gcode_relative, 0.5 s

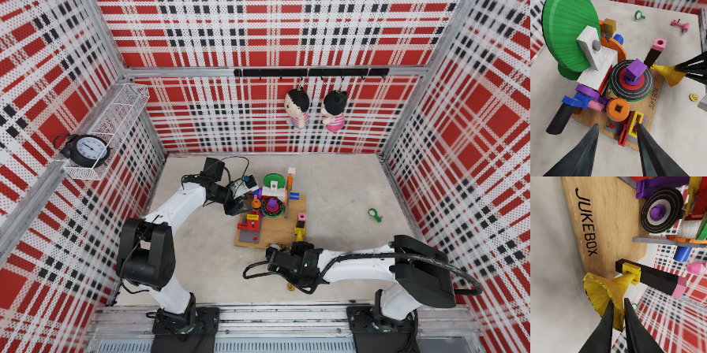R 214 -69 88, 77 -10 -63, 63 -8 77, 15. L 343 116 168, 18 -69 -70, -97 -26 0, 52. Camera -126 56 880, 64 0 -77, -1 -100 0

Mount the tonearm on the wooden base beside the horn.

T1 G91 G1 X-34.7 Y-16.3 Z29.5 A3.6 B4.4 C-6.9 S16.3
